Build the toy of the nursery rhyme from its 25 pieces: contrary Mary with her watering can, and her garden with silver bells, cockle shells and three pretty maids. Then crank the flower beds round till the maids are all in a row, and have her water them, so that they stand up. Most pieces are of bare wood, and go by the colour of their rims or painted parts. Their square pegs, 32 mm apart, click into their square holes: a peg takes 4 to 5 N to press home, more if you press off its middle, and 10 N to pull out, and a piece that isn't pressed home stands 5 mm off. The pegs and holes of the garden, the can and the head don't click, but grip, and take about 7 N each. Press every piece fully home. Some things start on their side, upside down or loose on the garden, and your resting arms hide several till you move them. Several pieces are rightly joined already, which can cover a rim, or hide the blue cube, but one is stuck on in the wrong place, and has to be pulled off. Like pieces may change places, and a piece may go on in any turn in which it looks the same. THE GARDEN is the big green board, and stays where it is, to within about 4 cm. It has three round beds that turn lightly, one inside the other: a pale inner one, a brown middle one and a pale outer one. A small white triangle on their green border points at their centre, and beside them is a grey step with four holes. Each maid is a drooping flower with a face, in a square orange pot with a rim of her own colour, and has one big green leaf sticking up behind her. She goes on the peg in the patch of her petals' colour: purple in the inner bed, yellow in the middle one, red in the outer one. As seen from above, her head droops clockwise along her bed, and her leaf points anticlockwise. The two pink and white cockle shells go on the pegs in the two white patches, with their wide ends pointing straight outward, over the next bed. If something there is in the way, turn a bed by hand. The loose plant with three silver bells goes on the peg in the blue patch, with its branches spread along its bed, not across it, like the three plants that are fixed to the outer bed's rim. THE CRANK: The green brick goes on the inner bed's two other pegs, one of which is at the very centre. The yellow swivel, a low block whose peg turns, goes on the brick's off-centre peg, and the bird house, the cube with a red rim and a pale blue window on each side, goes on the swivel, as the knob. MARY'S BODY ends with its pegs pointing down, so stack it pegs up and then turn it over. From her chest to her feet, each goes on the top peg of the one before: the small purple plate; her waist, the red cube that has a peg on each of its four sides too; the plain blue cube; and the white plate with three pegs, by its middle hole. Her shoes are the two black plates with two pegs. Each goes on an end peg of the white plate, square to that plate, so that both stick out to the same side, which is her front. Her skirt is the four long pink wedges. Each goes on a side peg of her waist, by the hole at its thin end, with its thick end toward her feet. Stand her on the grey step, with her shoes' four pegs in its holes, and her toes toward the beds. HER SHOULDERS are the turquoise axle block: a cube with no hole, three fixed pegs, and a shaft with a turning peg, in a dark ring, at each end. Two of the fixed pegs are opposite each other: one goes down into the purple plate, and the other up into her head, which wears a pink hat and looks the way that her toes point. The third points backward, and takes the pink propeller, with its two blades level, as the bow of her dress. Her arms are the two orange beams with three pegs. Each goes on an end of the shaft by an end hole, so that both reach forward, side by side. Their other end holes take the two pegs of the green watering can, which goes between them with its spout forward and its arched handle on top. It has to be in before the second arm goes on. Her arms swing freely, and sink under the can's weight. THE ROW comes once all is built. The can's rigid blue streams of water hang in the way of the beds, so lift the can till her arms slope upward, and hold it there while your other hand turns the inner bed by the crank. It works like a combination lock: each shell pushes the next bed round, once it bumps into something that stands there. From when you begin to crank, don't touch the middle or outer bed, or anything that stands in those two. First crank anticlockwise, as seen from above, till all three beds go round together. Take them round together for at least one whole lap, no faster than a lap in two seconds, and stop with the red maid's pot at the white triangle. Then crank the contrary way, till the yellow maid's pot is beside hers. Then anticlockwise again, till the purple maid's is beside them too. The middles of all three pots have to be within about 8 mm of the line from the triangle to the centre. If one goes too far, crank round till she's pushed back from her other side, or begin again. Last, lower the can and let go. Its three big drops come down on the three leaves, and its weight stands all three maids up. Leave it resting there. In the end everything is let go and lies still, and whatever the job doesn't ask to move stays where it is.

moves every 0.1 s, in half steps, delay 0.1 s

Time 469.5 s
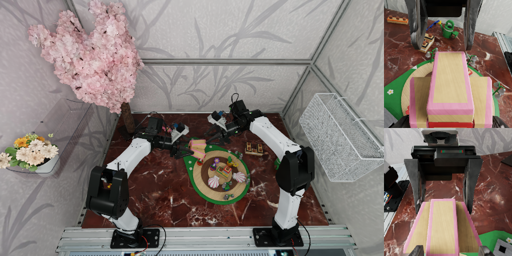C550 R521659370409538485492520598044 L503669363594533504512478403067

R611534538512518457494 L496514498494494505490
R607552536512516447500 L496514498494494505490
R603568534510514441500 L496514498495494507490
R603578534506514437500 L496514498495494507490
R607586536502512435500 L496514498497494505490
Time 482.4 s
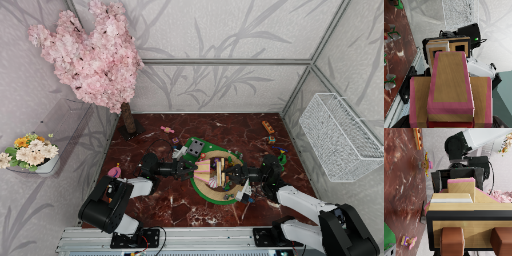C550 R532672333400506506494400495013 L508671335600496493495401487067

R495462507521502507490 L501500512
R495462507519502508490 L500500513
R495462507519502508490 L500500513
R495462507518502506490 L501500512
R495466507518502506490 L501500512
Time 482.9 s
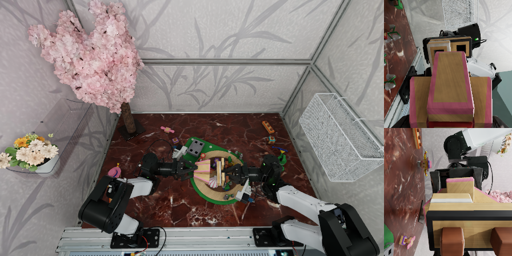C550 R532672333400505506494400494013 L508671335600496493495401487067

R495466507517502505490 L500500513
R495466507517502505490 L500500513
R495466507517502505490 L501500512
R495464507518502506490 L501500512
R495462507518502506490 L501500512
R495464507518502506490 L501500512
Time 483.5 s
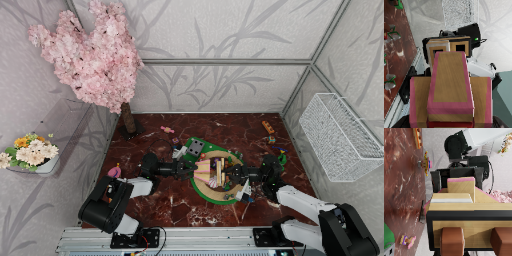C550 R532672333400506506494400494013 L508671335600496493495401487067

R494466505518502506490 L500502513
R495466504518502506490 L501500512
R495466504515502506490 L501500512
R495468504515502506490 L501500512
R495468504515500506490 L501500512
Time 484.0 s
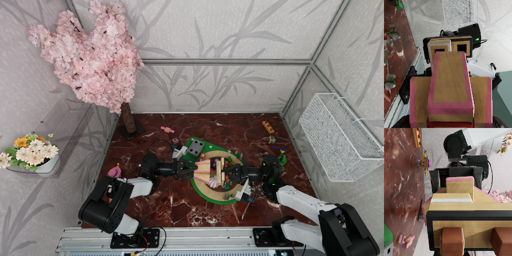C550 R532672333400505507494400493013 L508670335600496493495401487067

R497468502515500506490 L501500512
R497468502515500506490 L501500512
R497468502515500506490 L500500510
R497468502515500506490 L499500508
R497468502515500506490 L501502507
R497468502515500506490 L499502506
R497468502515500506490 L501502504
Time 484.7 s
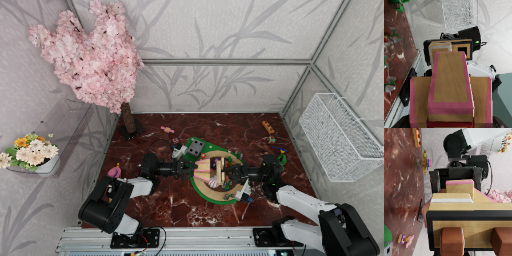C550 R532671334400505507495401491013 L508670336600496495495401488067

R497472502512500506490 L501500504
R497478502508500504490 L501502504
R498488501 L501500504
R498494501 L500500503
hold
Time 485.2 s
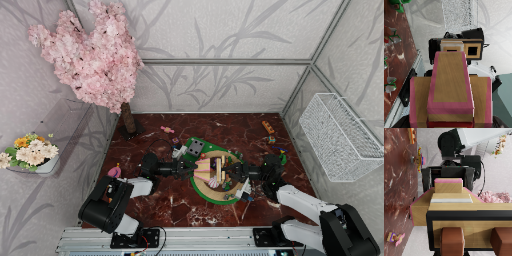C550 R531668334400503507496401487013 L508670336600496495495401487067

hold
hold
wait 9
L506496501
L512494499501498502490
L514494499
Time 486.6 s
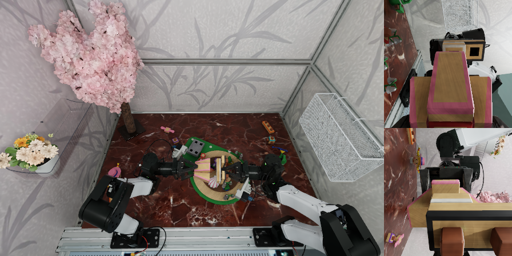C550 R531668334400502507497401487013 L509671336600496495496401487067

L516494495
L509492495
L505492496
L502492496
L501490494
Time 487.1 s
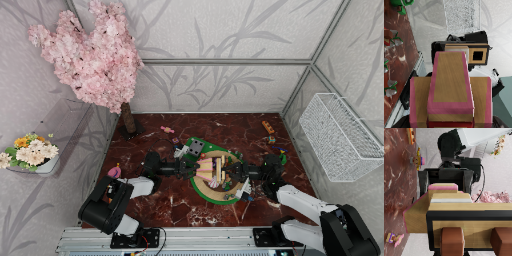C550 R531668334400502507497401487013 L510671337600497497497401488067

L502490493
L502490493
L501490492
L501490492
L501490492
L501490492
L501490492
L501490494
L499494496
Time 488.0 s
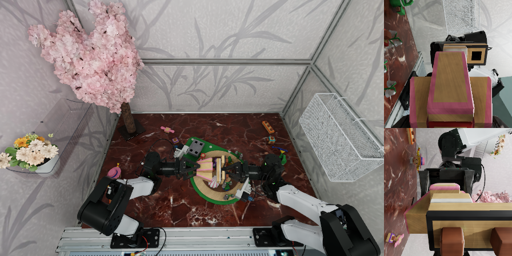C550 R531668334400502507497401487013 L510670336600497496496401487067

hold
hold
hold
L503498498
L506498498
L506498498
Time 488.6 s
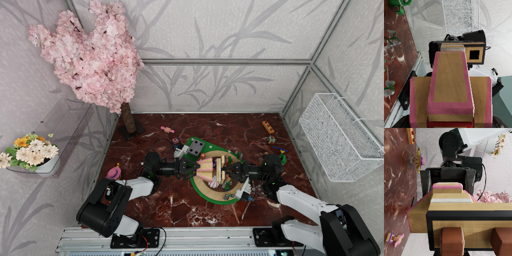C550 R531668334400502507497401487013 L511670335600497496496401487067

L507498499
L504498502
L504498502
L501498502
hold
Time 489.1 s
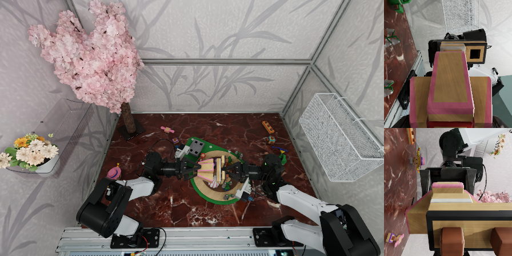C550 R531668334400502507497401487013 L511670335600497496496401487067

hold
hold
hold
L501496502
L501496502498498501490
L501496502
L501496502
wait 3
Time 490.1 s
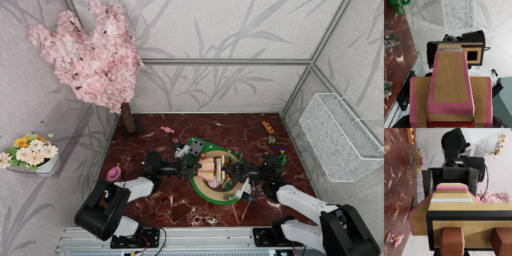C550 R531668334400502507497401487013 L511669336600497497497401488067

hold
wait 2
L503500500
L506500501
L506502501
L506502501
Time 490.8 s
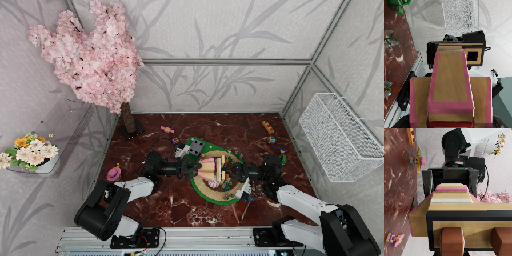C550 R531668334400502507497401487013 L512669336600497497497401487066

L504504502
L504504502
L504502502
L503502500
L503502500
L503502500
L503502500
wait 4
L504502502
L507502502
L508502501
